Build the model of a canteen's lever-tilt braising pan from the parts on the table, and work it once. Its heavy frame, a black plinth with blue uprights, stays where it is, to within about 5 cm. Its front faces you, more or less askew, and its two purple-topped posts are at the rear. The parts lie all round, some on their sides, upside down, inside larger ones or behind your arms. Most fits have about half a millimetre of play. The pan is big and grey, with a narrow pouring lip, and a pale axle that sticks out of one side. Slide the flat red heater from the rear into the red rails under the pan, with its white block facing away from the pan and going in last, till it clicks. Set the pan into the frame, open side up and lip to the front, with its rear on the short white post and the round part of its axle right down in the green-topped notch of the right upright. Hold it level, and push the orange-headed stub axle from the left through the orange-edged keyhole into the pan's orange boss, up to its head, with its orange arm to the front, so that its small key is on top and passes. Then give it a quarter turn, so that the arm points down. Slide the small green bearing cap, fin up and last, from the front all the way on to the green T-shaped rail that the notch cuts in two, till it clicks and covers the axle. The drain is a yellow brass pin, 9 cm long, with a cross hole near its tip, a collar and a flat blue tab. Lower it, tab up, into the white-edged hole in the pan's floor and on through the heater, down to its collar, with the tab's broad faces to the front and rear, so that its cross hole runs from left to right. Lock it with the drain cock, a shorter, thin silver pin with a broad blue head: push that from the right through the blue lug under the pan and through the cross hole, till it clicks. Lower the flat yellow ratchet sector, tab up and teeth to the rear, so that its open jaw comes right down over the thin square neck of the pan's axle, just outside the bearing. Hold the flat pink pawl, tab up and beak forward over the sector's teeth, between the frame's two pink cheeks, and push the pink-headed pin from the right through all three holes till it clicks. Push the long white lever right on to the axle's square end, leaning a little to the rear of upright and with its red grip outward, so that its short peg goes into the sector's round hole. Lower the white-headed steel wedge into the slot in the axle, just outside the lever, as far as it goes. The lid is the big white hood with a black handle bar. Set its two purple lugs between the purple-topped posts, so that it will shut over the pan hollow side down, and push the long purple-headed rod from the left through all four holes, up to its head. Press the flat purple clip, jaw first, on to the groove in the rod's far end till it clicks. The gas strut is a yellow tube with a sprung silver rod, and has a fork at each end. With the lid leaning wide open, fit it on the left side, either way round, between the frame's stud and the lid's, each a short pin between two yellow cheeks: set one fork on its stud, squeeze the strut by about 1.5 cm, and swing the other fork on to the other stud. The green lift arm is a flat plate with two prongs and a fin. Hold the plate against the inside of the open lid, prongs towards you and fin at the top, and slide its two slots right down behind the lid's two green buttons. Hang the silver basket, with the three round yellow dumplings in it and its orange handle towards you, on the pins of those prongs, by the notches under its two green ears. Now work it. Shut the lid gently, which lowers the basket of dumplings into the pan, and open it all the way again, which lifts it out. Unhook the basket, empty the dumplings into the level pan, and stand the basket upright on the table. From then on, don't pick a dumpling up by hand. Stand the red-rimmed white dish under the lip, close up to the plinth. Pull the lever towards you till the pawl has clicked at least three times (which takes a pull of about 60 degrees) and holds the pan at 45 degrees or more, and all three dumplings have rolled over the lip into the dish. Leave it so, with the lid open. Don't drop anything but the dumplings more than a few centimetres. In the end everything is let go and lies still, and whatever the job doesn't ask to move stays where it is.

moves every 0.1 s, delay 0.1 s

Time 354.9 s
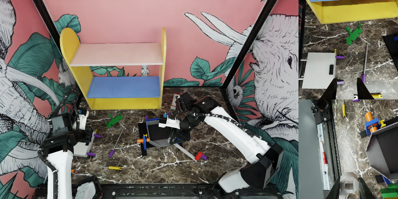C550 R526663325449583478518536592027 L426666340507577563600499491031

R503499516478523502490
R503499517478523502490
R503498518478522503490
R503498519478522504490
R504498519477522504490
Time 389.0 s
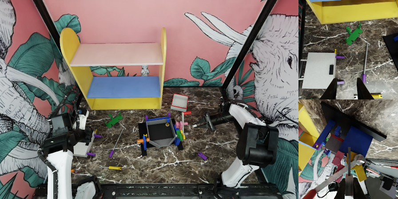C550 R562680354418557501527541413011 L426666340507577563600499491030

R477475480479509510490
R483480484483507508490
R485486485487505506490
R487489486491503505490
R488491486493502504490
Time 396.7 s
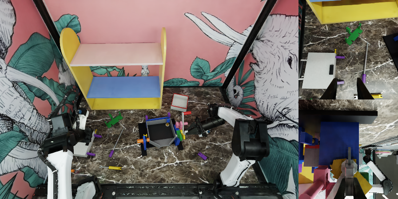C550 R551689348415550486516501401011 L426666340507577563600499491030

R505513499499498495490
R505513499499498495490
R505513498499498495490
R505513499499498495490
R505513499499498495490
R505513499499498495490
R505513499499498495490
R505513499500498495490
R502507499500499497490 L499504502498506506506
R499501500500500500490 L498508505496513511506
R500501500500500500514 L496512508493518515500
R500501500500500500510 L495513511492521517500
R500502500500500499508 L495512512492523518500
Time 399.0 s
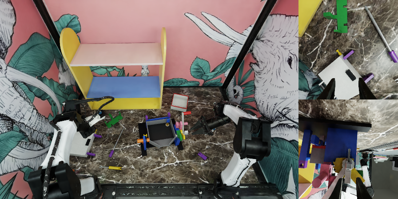C550 R561689349419557487522510403021 L422684351505594532561523424036

R516483496527489491500 L499517505490527510500
R516484496528489491500 L500517504490527509500
R516488496527489490500 L499518503489527508500
R516490497527489489500 L500518502489527508500
R516489498528489489500 L500518502489527507500
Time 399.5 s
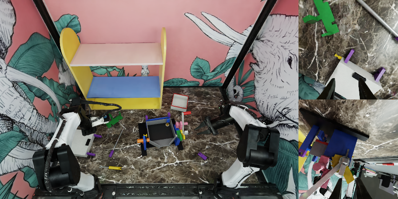C550 R566685348426567495535532412021 L422691354504598521535519408036

R517488499528488488500 L501519501489528507500
R518488500528488487500 L500519501489528506500
R518488500527488486500 L501521500489526505500
R518489500527488486500 L501522499488524504500
R519488501526488485500 L502528498489519503500
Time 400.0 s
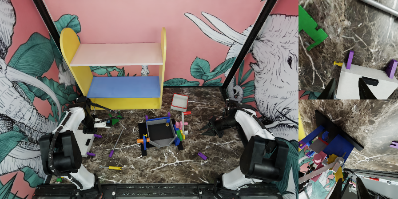C550 R571683346436576506551549429021 L421700356502600509504509401036

R519488502526488484500 L502533498491515502500
R520487502526488483500 L502525497494510501500
R520487501526488483500 L502516494495507500500
R521485502525488482500 L503508492496504500500
R521485503525488481500 L503506491496503500500
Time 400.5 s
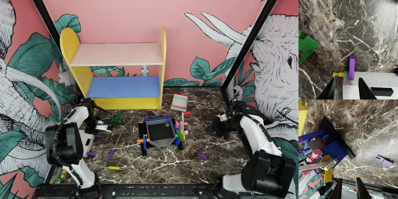C550 R578681345450584520570553453021 L421707358500600504490504401036

R521485503524488480500 L503506490495502500500
R521484502524488480500 L503506489494502500500
R522483503523489479500 L503505490495502500500
R523482503523489478500 L503505490495501499500
R523481503522489477500 L502504492496500499500
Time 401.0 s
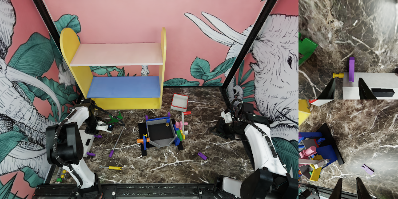C550 R584678344463587533584546472021 L422708358500600503488503401036

R523480502522489476500 L501502495
R523479502521490476500 L500500498
R524479502521490475500 L500500499
R518482504516493481500
R516482503515494483500
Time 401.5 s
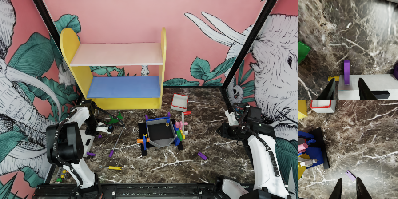C550 R592673342482586549596525491021 L422709356501600500488500401036

R514482503514495484500
R514482502514496485500
R511482503512497488500
R510482504511497489500
R510483504510497489500
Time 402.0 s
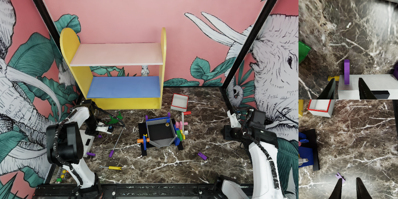C550 R595671341490583554599514497021 L422709356501600500488500401036

R511483502511497488500
R511482502512498488500
R510482502511498489500
R507483504510498492500
R506485505508499494500
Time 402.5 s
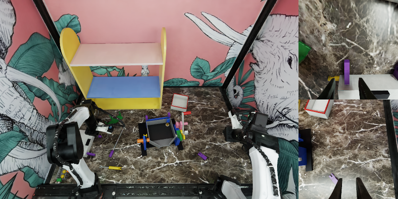C550 R597669340497581559600504500021 L422709356501600500488500401036

R505487505508499495500
R504487505508499496500
R504487505508499496500
R503486505507499496500
R502488505506499497500
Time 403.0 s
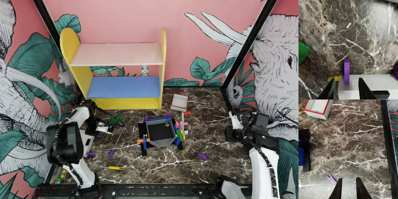C550 R598668340499579561600501500021 L422709356501600500488500401036

R501492504504499498500
R501494503503500499500
R500496502
R500497501
hold
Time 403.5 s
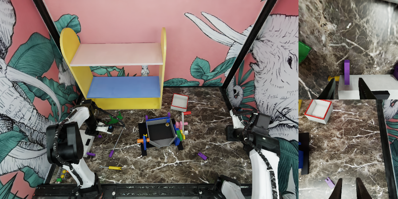C550 R598667341500577564600499501021 L422709356501600500488500401036

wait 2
L499508500
L499514499
L499518498
L499518499
L498512502
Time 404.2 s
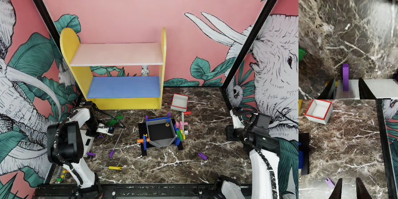C550 R598666341500577564600499501021 L422713355501600499488499401036

L498509503
L498508502
L498510500
L499512499
L498512499
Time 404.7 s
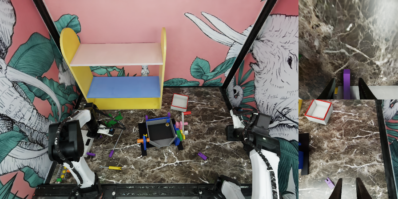C550 R599666342500577564600499501021 L422716356501600500488500401036

L498509500
L498506500
L498503500
L498502499
L498502498
